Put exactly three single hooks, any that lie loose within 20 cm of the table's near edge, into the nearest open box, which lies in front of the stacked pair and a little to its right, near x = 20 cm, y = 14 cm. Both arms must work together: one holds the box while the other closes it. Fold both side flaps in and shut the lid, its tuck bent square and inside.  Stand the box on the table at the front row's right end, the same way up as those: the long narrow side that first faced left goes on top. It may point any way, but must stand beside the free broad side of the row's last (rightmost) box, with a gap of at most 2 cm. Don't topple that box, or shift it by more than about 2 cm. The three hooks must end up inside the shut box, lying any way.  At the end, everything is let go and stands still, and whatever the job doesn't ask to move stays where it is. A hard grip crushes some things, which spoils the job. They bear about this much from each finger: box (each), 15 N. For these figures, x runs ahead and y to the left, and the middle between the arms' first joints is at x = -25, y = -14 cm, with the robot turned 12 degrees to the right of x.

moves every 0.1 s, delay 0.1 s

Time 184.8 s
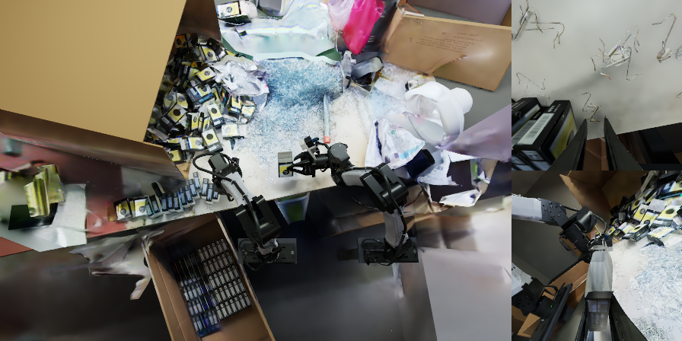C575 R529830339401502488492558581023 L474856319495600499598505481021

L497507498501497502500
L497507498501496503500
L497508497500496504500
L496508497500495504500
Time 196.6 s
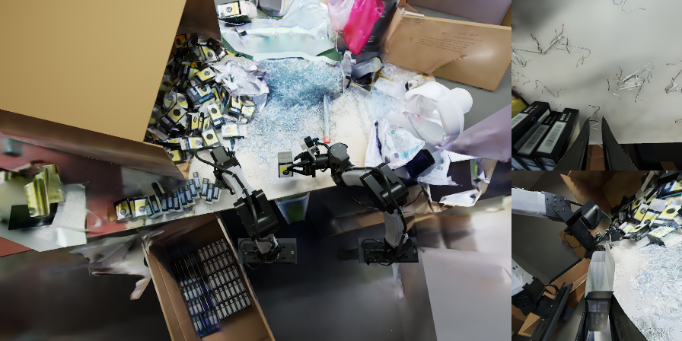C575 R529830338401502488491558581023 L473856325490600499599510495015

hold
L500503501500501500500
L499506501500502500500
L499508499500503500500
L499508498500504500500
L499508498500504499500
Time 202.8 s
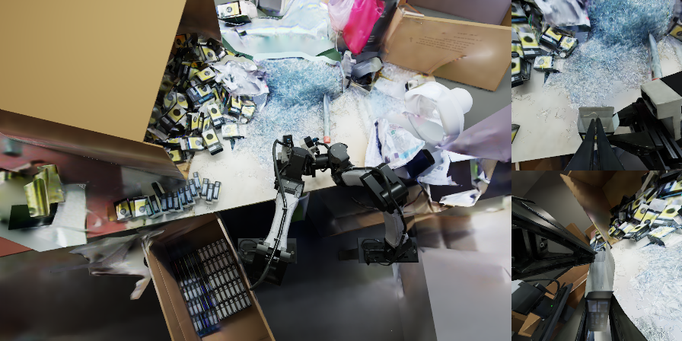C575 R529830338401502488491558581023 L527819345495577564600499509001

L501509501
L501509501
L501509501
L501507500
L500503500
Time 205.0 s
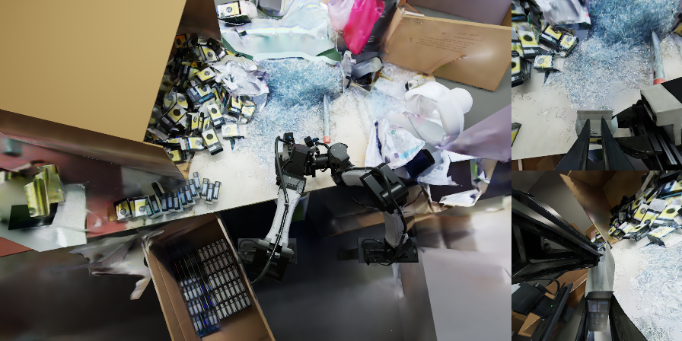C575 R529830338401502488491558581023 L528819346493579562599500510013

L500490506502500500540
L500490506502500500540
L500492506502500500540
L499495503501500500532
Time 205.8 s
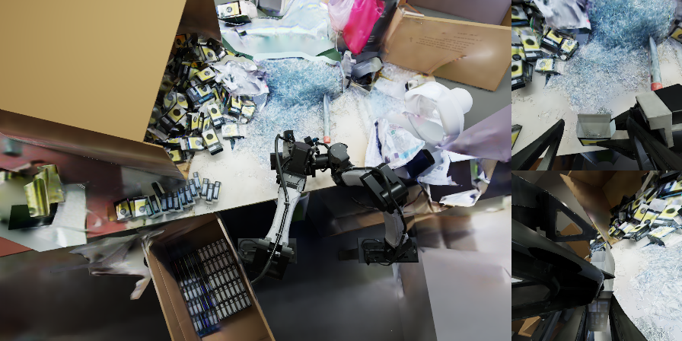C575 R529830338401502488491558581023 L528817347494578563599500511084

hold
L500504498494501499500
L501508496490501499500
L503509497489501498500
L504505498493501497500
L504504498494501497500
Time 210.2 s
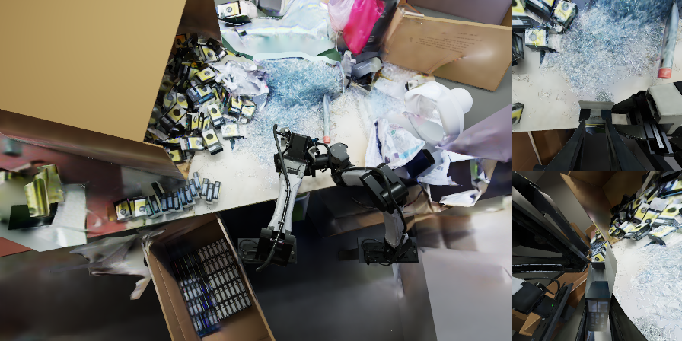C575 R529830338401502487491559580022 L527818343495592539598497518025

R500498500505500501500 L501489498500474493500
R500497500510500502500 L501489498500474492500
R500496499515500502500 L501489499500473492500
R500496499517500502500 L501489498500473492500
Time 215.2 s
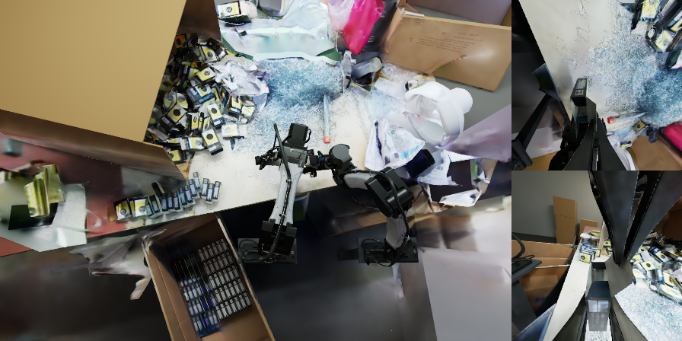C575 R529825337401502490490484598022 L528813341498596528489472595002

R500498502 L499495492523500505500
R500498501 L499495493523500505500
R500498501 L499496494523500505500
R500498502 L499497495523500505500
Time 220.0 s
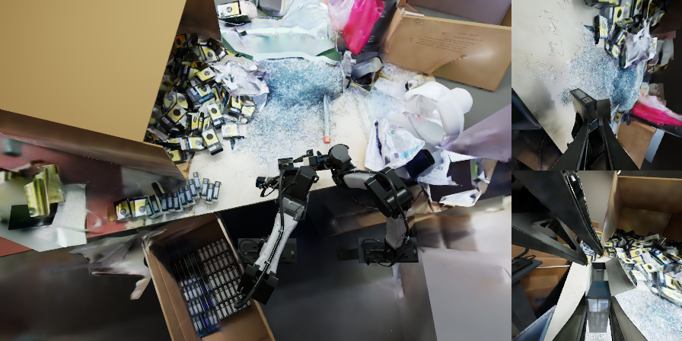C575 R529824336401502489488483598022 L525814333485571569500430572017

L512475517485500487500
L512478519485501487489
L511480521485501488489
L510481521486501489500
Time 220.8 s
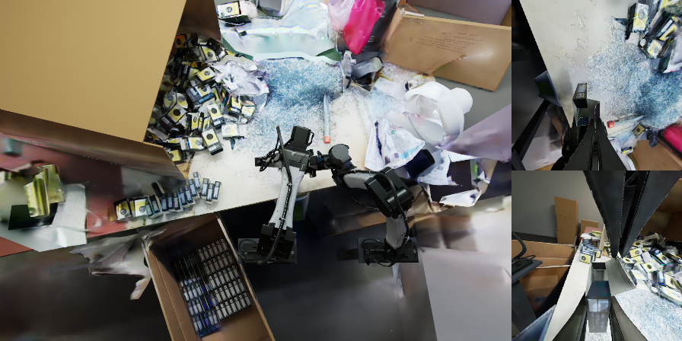C575 R529824336401502489489483598022 L526812340491596527491472596003

L506483513496501493500
L506485516494501493500
L506487516495501493500
L506486513500501494500
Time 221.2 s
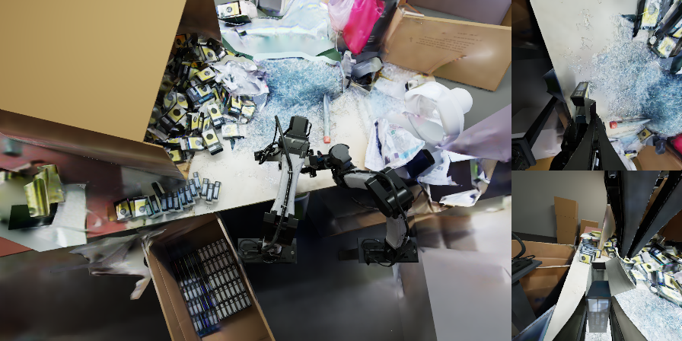C575 R529824336401502489489483598022 L526811342493599515490484598003

L506485511504501495500
L505485508506500495500
L505485507506500496500
L504486507506500496500
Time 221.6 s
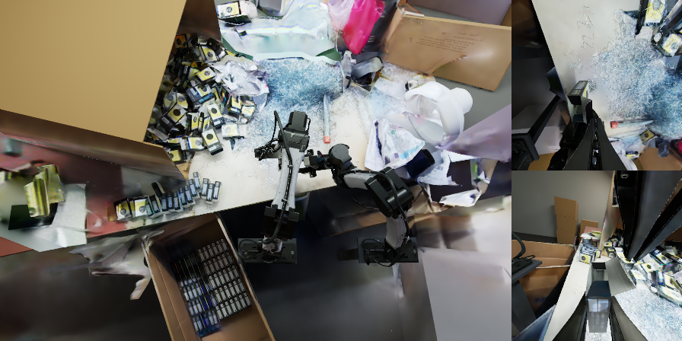C575 R529824336401502489489483598022 L526811343494599512490487599003

L504486507506500496500
L503488505505500496500
L502490503504500498500
L502493502503500499500
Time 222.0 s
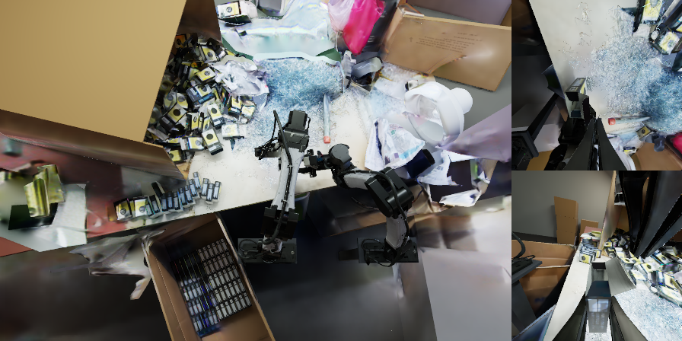C575 R529824336401502489489483598022 L527810344497599514490486598003

L501494501
L501495500
L501496500
L501497500
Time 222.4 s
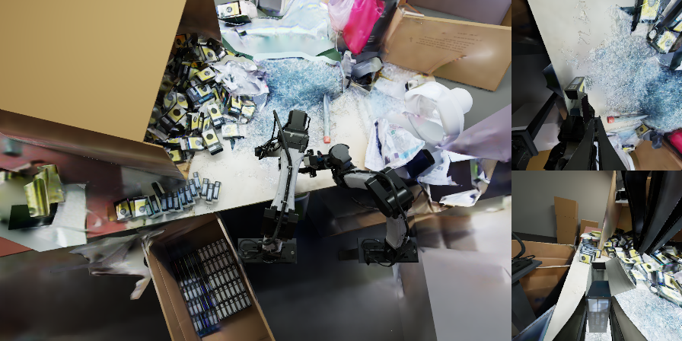C575 R529824336401502489489483598022 L527808344497599515490484598003

hold
hold
hold
L499508504
L499517507
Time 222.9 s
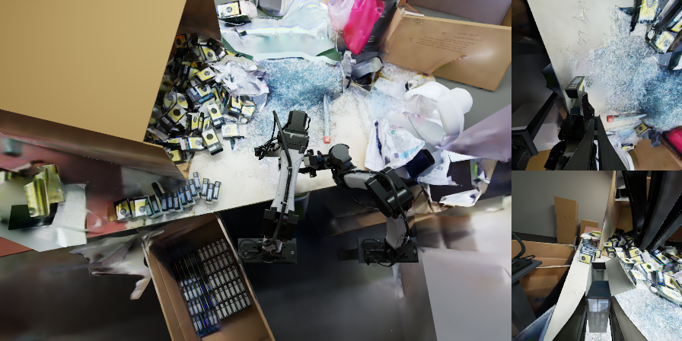C575 R529824336401502489489483598022 L527808344498599517490483598003

L498526504
L497535498495500500500
L497532495494500501500
L497527494494500501500
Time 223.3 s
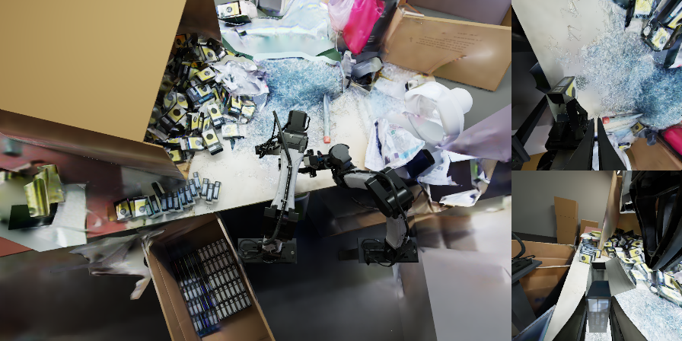C575 R529824336401502489489483598022 L528812348499598521490479597003

L497520493495500501500
L497516492495500501500
L498512488495500501500
L498508485495500501500
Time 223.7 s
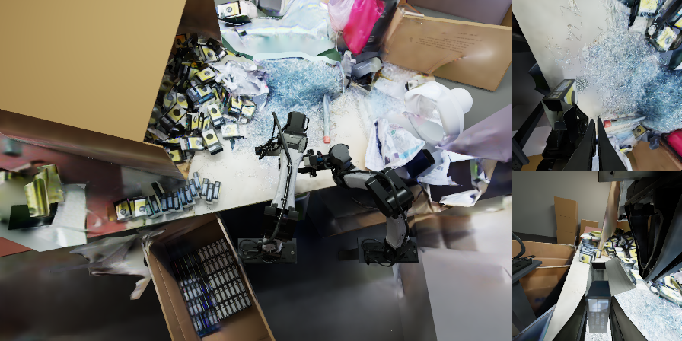C575 R529824336401502489489484598022 L528815348498598520489480597003

L499506482496500501500
L499504481496500501500
L498505480495500501500
L499506480495500501500
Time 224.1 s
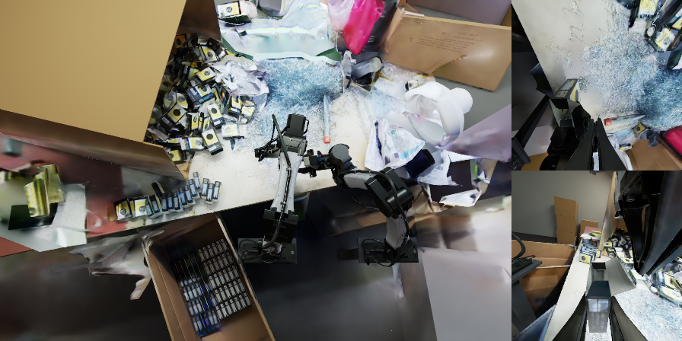C575 R529824336401502489489484598022 L527813346499598521489479597003

L500508478494500501500
L501509477494500501500
L502510477494500501500
L501512477494500501500
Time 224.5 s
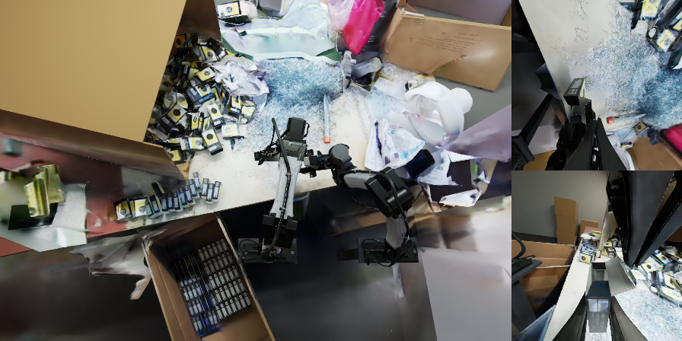C575 R529824336401502489489484598022 L527812342499598521490479597003

L501513478494500501500
L501515479494500501500
L501519482494499501500
L500522484494499501500
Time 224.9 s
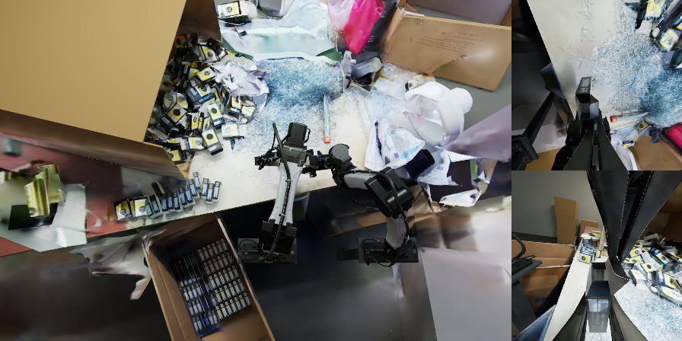C575 R529824336401502489489484598022 L528812338499598522490478597003

L500523489494499502500
L500523491493500502500
L499524493493500502500
R499498499 L499526493493500502500
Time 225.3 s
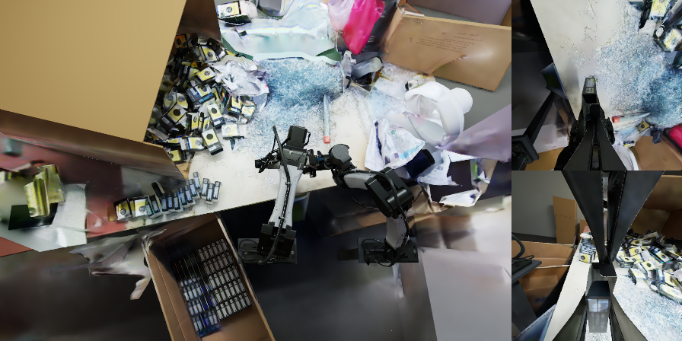C575 R529825337401502490490485598022 L528813337500598522489478597003

R499498498 L499525492493500502500
R499497498502498501500 L499524492492500502500
R499497497502497501500 L499524491492500502500
R499497497502497501500 L499524491492500502500
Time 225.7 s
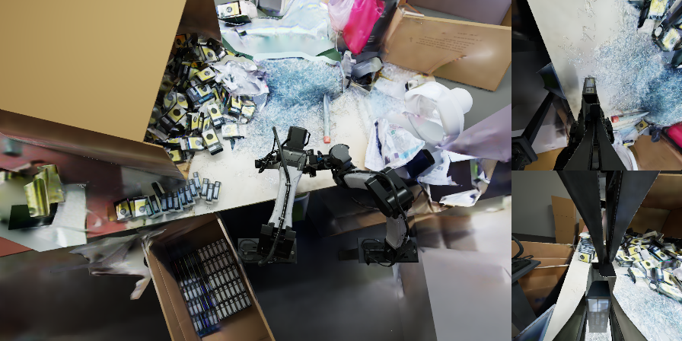C575 R529825337400503491491485598022 L528813337500597523489477597003

R499497497 L495516491492501495500
R499497498 L491507490493503488500
R499497499 L488507490494505481500
R499498500 L485509490496507479500
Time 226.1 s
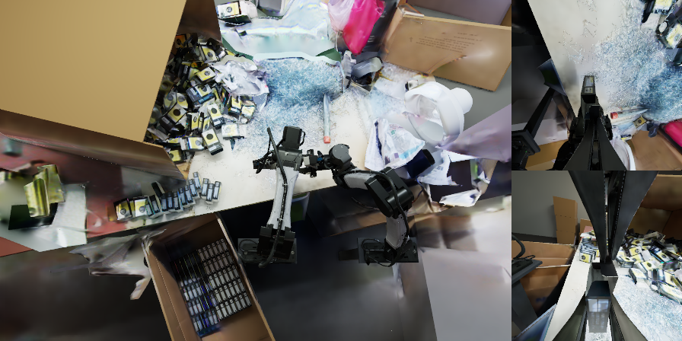C575 R529824336401502489489485598022 L527812337509597523487478597003

R499500503 L489513489496509477540
R499501505 L493515488497511476540
R499502505499503499500 L495516489498511475530
R500504504498503499500 L498513491499511473512
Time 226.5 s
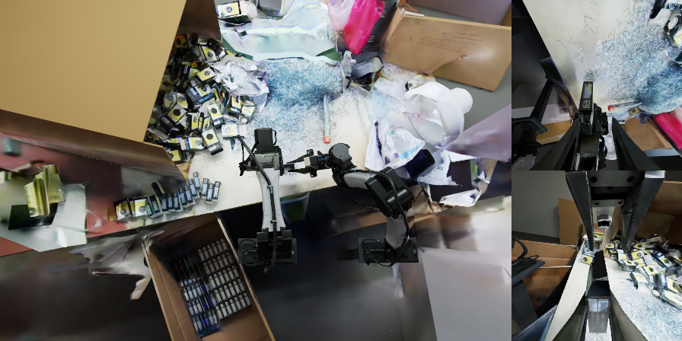C575 R529823336401501486486482597022 L519812336529593524485480597045

R500505504498503498500 L500515492499511472506
R500504503498503498500 L502517493499511471500
R500503502 L505520495499511471500
L507520496501510470500
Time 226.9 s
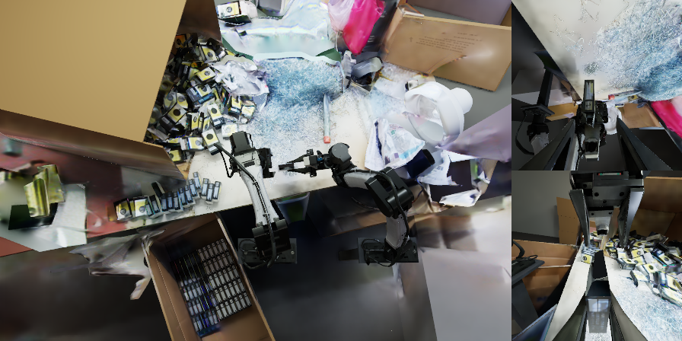C575 R529824336401502487487484598022 L515814336552582524486481597054

L509521497501509471500
L509519497502508474500
L509516498502506477500
R501500498 L508511497501504483500
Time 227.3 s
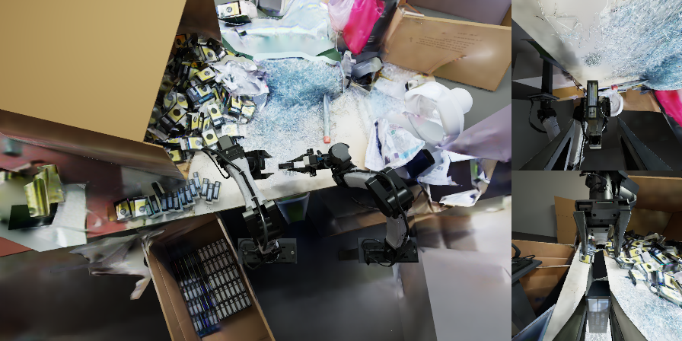C575 R529824337401502489488484598022 L515819336571567520489482598054

R501500498 L507511497500503485500
R501501498 L506512496499503484500
R501502498 L505515496498502482500
R501503498 L504515498499502483500
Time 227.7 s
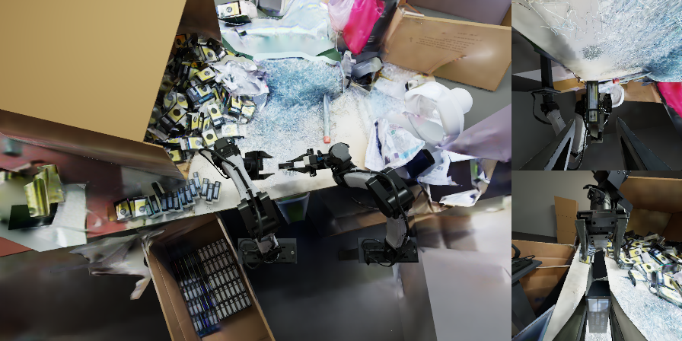C575 R529824337401502489489483598022 L516820336580557519491481598054

L504511498499501487500
L504508498499501491500
L504506497498500493500
L503506497497499494500
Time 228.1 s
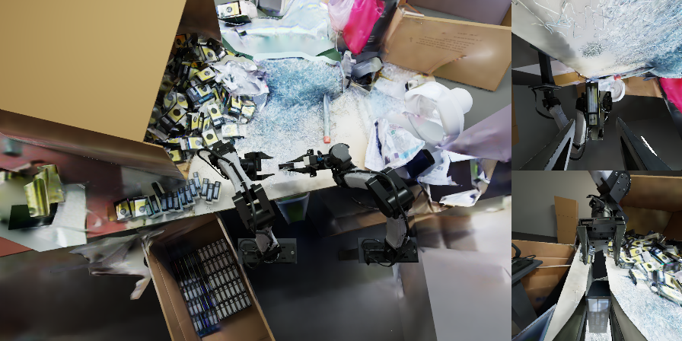C575 R529824337401503489488484598022 L516822336585551517492480598054

L503506497496499494500
L503507497496499494500
L503506497496499495500
L502504497497499497500
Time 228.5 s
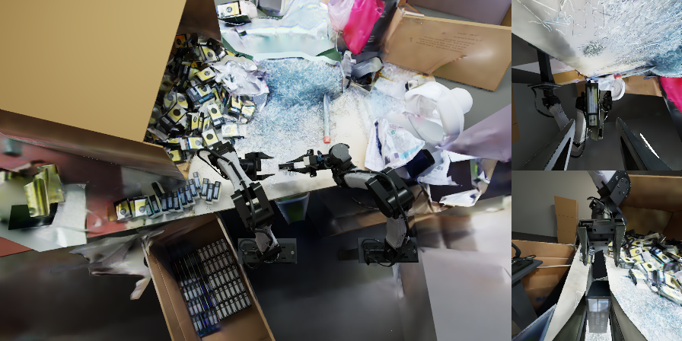C575 R529824336401503489488484598022 L516823336586548517491481598054

L501502498
hold
hold
hold
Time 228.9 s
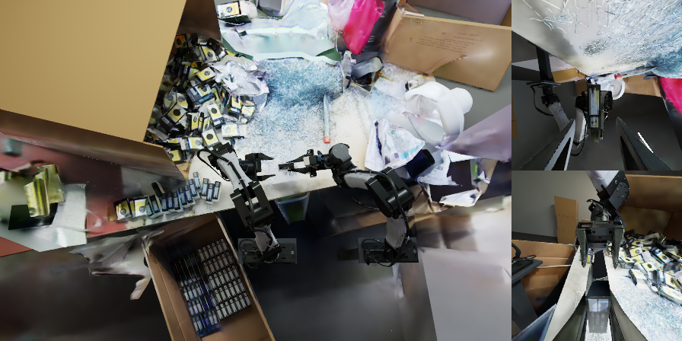C575 R529824336401503489488484598022 L517824336587547517490483598054

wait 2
L500493498499498508500
L500485497498497516500
L500476495498496523500
L500471494497495527500
L500474496496495529500
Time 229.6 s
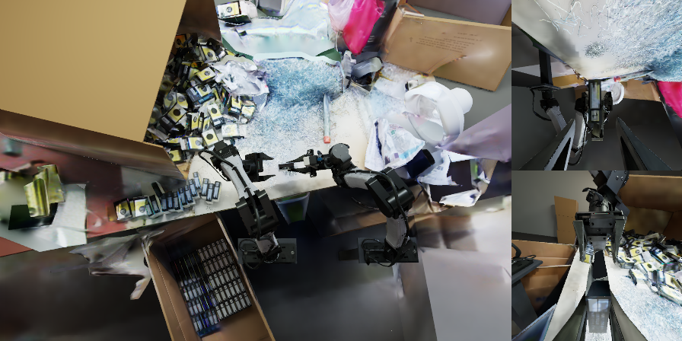C575 R529824336401503489488484598022 L517820334580557519489483598054

L498477500496494530500
L499480505497493531500
L500482509498492531500
L502484512499491532500
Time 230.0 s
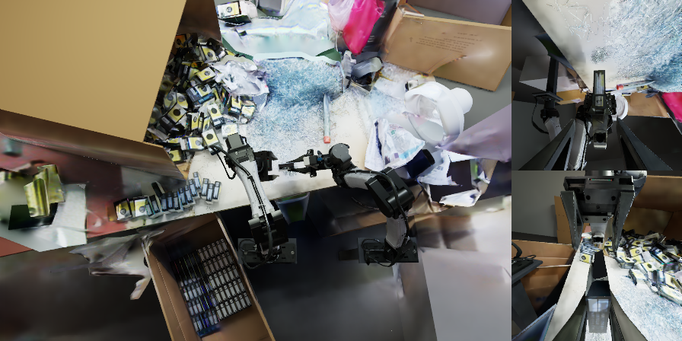C575 R529824336401503489488484598022 L520814333562577516492486599054

L502485514500491532500
L502485515501490532460
L501483516503490532460
L496485515504491524473
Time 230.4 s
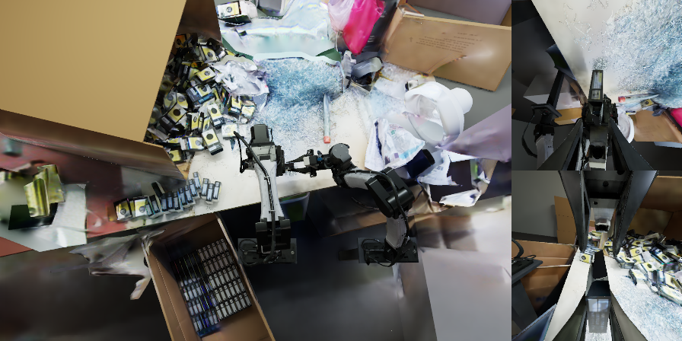C575 R529824336401503489488484598022 L525812335538592512494489599024

L494486514504491522491
L494488513503492521500
L499488513503493520500
L497488513504494517500
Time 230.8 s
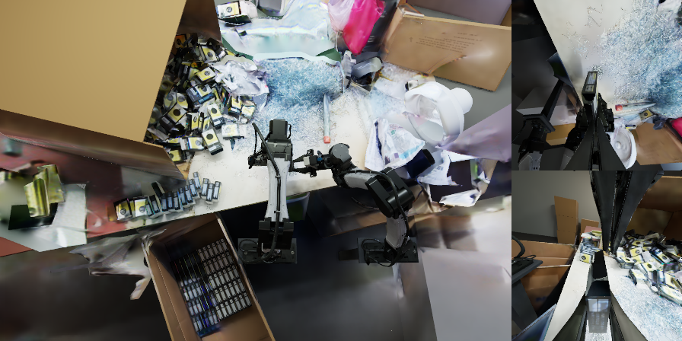C575 R529824336401503489488484598022 L527811337520597513492489599002

L496491513505494515500
L496493512505495514500
L498495512505496513500
L498493512505496511500
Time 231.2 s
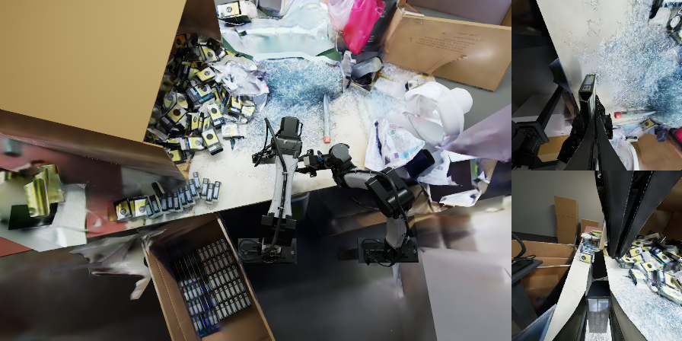C575 R529824336401503489488484598022 L528811338508599512491489599002

L497491511506497508500
L496489510506498506500
L497488509506499505500
L498488508506499504500
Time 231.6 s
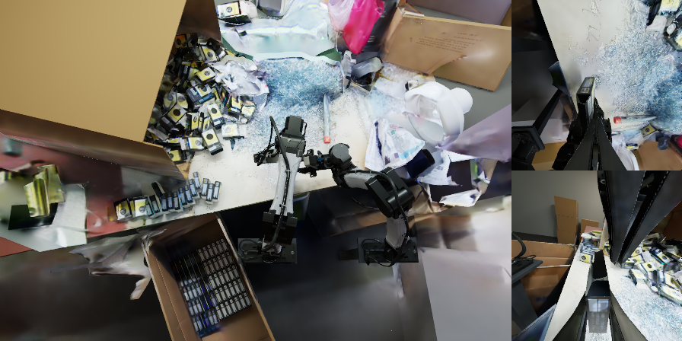C575 R529824336401503489488484598022 L528812339502599512489489599002

L498489508506499504500
L498491506505499503500
L498493504503500502500
L499495502
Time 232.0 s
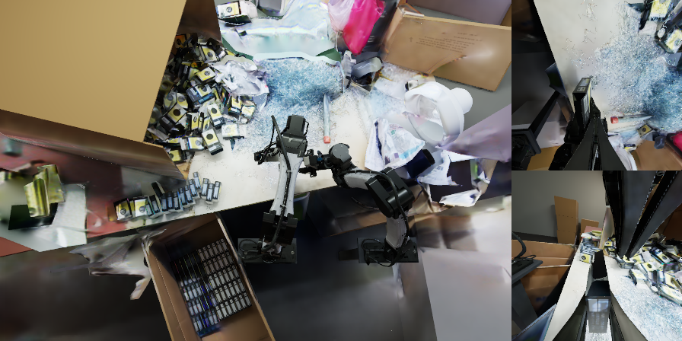C575 R529824336401503489488484598022 L527810341499599515489485598002

L500497501
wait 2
L501504500
L501509501
L500513500
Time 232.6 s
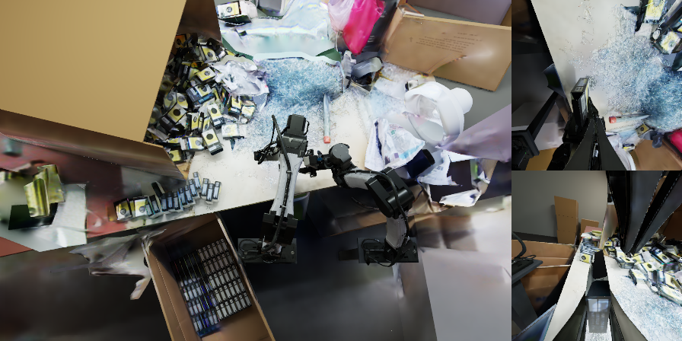C575 R529824336401503489488484598022 L527810342499599517489483598002

L500518498
L500517495
L500514493
L500510490
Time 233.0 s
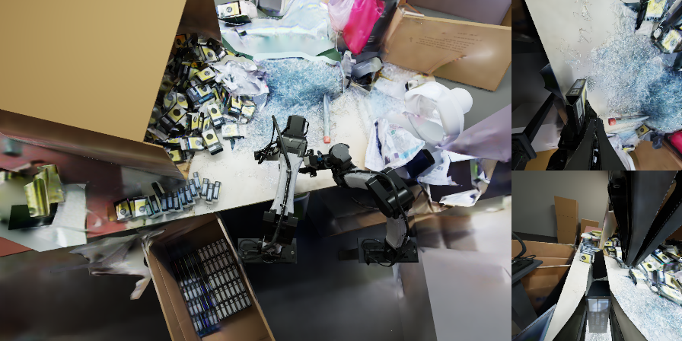C575 R529824336401503489488484598022 L527813343499599517489483598002

L500507488
L500504487
L500503487
L500505487
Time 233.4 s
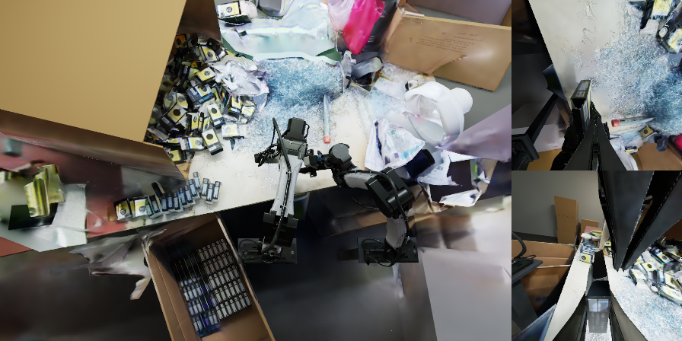C575 R529824336401503489488484598022 L527814340499599516490484598002

L501505487
L500506487
L500507488
L500509490
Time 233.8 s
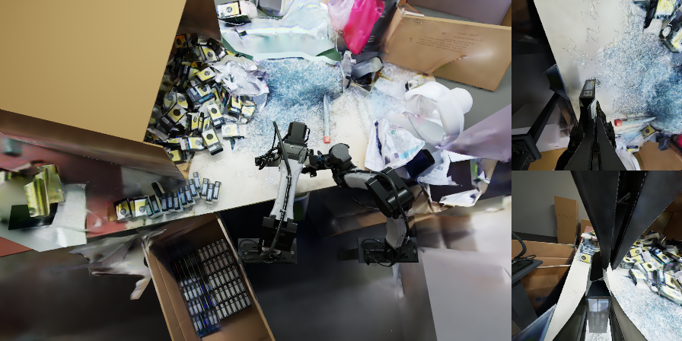C575 R529824336401503489488484598022 L528815337499599516490484598002

L500510491
L499511493
L499511494
L499511495
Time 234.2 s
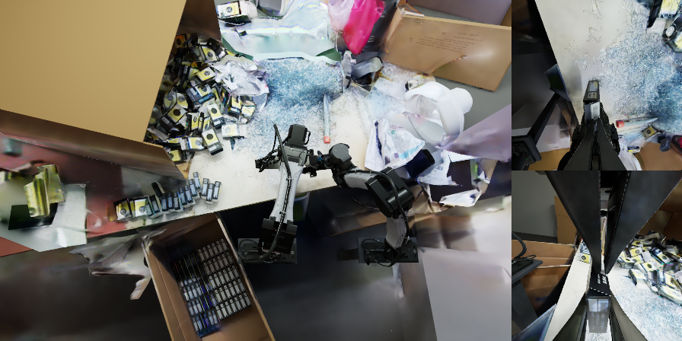C575 R529824336401503489488484598022 L528816336499599516490484598002

L499510495
L498508495
L498506495
L498506495
